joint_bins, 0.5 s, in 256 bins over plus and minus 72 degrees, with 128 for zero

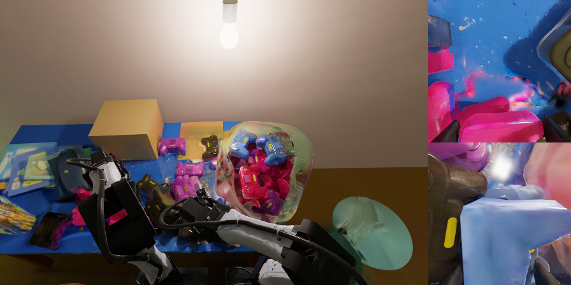R joints 55 72 36 -41 26 26, 188 -2 50, 47 -9 -88, 36 -89 28, 66. L joints 35 96 63 -49 -2 23, 258 334 57, 10 12 -99, 22 -97 -10, 80. Camera -105 -8 817, 64 2 -77, 0 -100 -3

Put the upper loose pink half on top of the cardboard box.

128 129 127 129 129 129 182 118 136 175 102 134 113 191
